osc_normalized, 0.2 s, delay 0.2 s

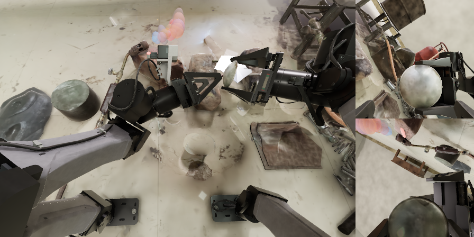R 295 -139 266, 48 83 -30, -82 30 -49, 64. L 290 -86 253, 36 -92 15, -52 -7 85, 91. Camera 54 1 555, 41 -3 -91, -3 -100 2

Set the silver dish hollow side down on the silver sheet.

[-0.003, -0.002, -0.005, 0.000, 0.000, 0.000, -0.15, 0.001, 0.003, -0.001, 0.000, 0.000, 0.000, -1.00]
